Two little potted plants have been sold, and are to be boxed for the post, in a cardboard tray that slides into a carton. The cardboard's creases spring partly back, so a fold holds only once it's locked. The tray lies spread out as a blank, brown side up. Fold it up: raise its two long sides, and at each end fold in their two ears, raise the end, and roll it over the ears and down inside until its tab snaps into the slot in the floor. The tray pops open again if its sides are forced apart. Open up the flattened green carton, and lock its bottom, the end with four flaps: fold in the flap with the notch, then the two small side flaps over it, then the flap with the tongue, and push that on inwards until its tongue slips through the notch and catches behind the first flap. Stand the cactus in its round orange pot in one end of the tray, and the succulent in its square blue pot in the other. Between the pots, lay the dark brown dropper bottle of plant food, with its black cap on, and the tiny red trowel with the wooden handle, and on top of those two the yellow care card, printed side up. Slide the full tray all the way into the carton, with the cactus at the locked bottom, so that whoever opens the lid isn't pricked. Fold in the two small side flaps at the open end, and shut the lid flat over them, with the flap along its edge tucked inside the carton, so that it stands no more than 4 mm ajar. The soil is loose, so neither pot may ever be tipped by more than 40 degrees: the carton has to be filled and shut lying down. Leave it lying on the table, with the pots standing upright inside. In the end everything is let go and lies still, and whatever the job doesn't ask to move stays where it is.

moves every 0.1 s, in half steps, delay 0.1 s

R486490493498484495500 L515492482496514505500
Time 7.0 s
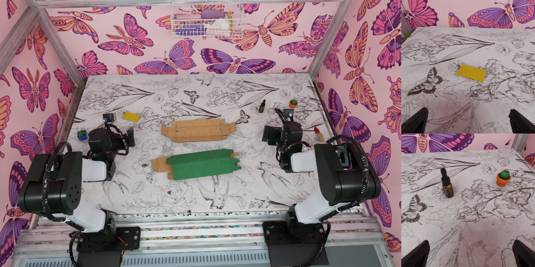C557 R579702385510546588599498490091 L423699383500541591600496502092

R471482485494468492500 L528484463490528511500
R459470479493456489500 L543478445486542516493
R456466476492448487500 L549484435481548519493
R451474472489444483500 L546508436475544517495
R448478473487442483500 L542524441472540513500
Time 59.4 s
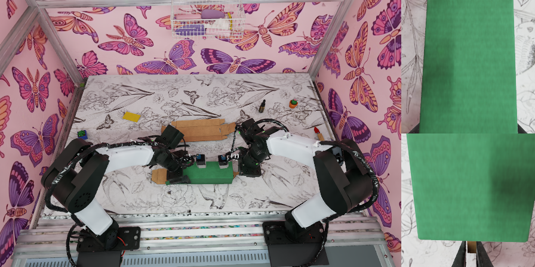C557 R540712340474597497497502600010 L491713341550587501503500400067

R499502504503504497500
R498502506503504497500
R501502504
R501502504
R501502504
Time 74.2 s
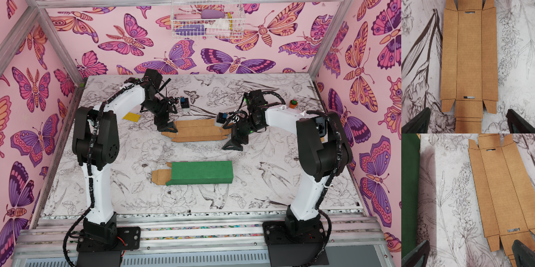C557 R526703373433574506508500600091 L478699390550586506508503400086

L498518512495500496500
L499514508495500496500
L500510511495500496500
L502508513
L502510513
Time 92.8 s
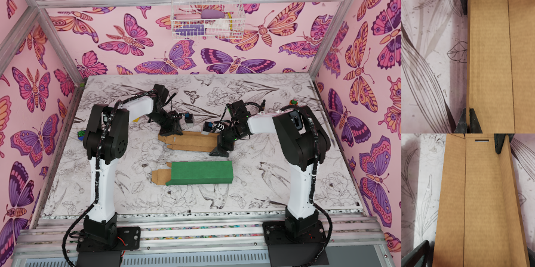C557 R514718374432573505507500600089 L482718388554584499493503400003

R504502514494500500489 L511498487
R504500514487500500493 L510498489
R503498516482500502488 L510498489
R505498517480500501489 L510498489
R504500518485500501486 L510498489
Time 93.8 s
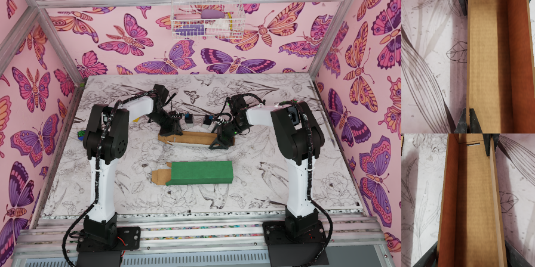C557 R513716377431572496508513599062 L482718388553584499493503400003

R507514505525500494500 L510498489
R509514505526500492500 L510498489
R509512505518502492500 L510498489
R509510505512502491500 L510498489
R511510504507502492500 L510498489
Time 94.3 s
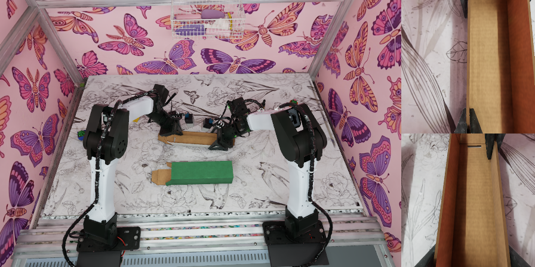C557 R513717377429571503506501600061 L482718388553584499493503400003

R511508504505504491500 L510498489
R513508505503504491489 L510498489
R513508505503504491489 L510498489
R512508502503502491494 L510498489
R513508500503502491500 L510498489
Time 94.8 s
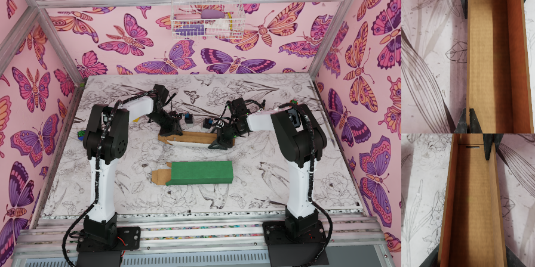C557 R512718377429571505506500600054 L482718388554584499493503400003

R513508500501502492500 L510498489
R513508500501502492500 L510498489
R513508500501502492506 L510498489
R511508500500502494500 L510498489
R511508500 L510498489
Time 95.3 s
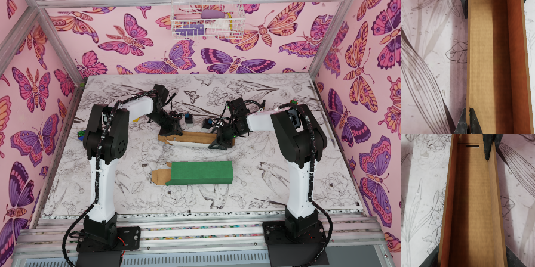C557 R512717377430572505507499600054 L482718388554584498493503400003

R509508499 L510498491
R507508498 L510498491
R507508498 L510498491
R506508500 L510498491
R506508500 L510498491
R506508500 L510498491
R506508500 L510498491
R506508500 L510498489
R506508500 L510498491
R506508500 L510498491
R506508500 L510498489
R506508500 L504498495500500500521
R506508500 L500498500500500500521
R506508500 L501498498500500500515
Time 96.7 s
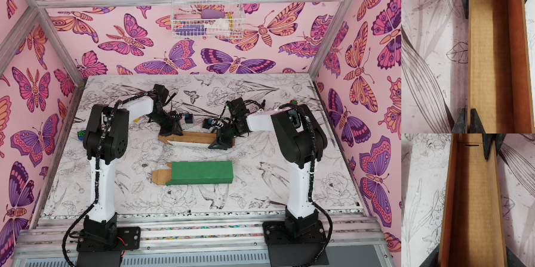C557 R512717377431572506507499600054 L482718388554584499493504400014

R506508500
R506508500 L501466496
R506508500 L499434496
R506508500 L501402496
R506508500 L507372509506500496500
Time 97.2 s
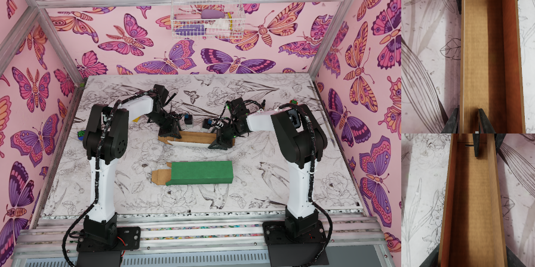C557 R512717377431572506507498600054 L481718386552585496492500400022

R506508500 L516376521512500491500
R506508500 L520390522515500486500
R506508500 L509410516517498487500
R506508500 L498418512519498488500
R506508500496504499500 L490420505519498490522
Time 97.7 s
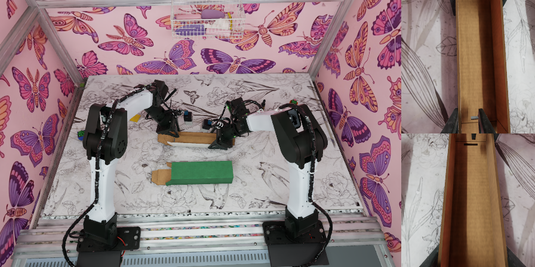C557 R512717377431572506504496600054 L479712384547588490492493401022

R506510500494506498500 L487424502519498490521
R506510500494506498500 L488426510519498490511
R506510500494506500500 L499426521521498488500
R509510499492508499500 L501428520519498488533
R509510499492508499500 L502430518519498488533
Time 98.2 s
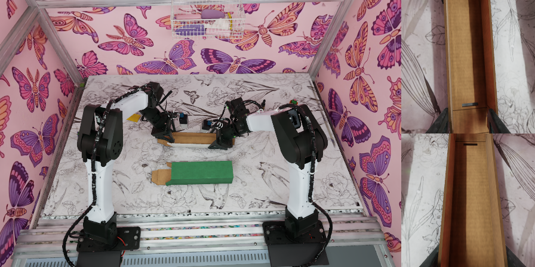C557 R512717377431573506503494600054 L474712381545588489492492401051

R508510501492508499500 L499430515519498490517
R509510505492510499500 L499432502514500490500
R509510505492510499500 L501434503514500490500
R509510505492508499500 L510432519521500488500
R509510505492508499500 L515430531526500486500
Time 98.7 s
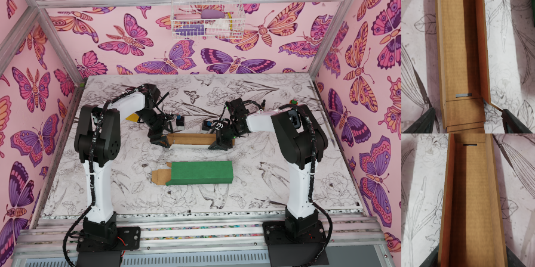C557 R512717376432573505503495600054 L470713377543589486492488401076

R509510505494508500500 L520426539529498485500
R509510505494508500500 L521422543529498483500
R507510505494506500500 L522422546529498483500
R507510505494506500500 L522422544529498483500
R505508504496504501500 L521426542527498484500
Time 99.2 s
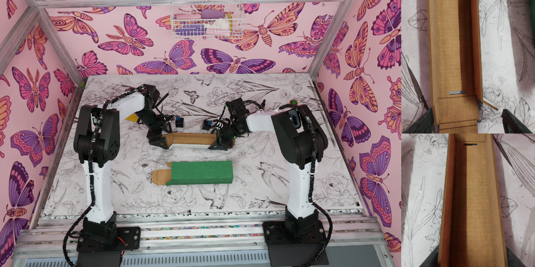C557 R512717377432573506504496600054 L470713377543589485492488401076

R502508501 L521438535522498485500
R498506499 L518458528517498489500
R497508497 L513480517509498493500
R497506497 L506496506
R497506497 L503502503
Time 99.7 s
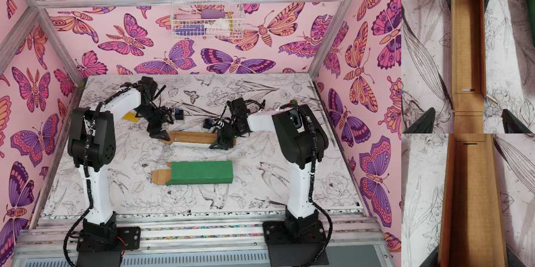C557 R514717377432573506508498600054 L472703381548587496492500400076

R497506497
R497506497
R497506497
R497506497
R497506497
R497506497
R497506497
R497508497
R497506497
R497506497 L499510496499500502516
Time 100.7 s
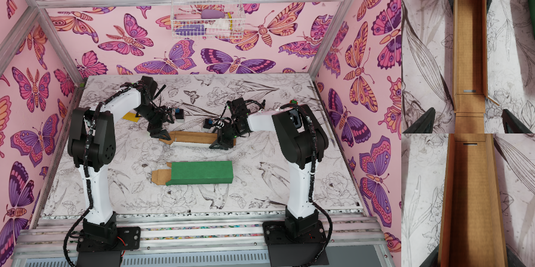C557 R514717377432573506508499600054 L473703382549587497493501400076

R497506497 L501520492499500502516
R497506497 L501528490499498502508
R497506497 L502534484
R497506497 L500540487
R497506497 L501544492
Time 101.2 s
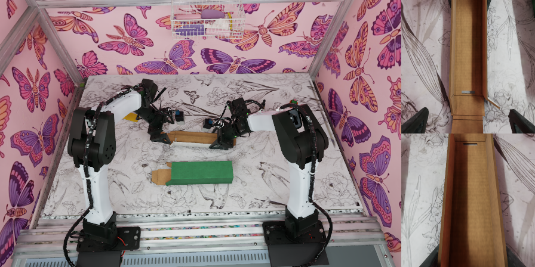C557 R514717377432573506508499600054 L472706381549587497494500400091

R497506497 L501548496
R497506497 L502554494
R497506497 L502548494
R497506497 L501542492
R497506497 L500534489495500502500
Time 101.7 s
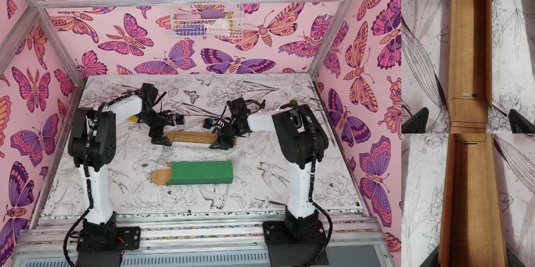C557 R514717377432573506508499600054 L473710382550587500494503400091

R497506497 L498530493493500502500
R497506497 L495530496493500502500
R495506496 L495524502493500502500
R497506497 L493516508
R495506496 L491508514
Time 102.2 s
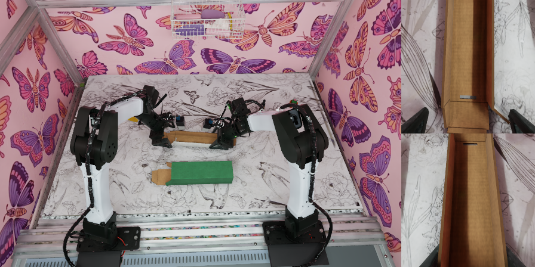C557 R514717377432573507508499600054 L473714382550587498494501400091

R495506496 L489504513
R495506496 L487506508
R495506496 L485506507
R495506496 L483508507
R495506496 L485508505
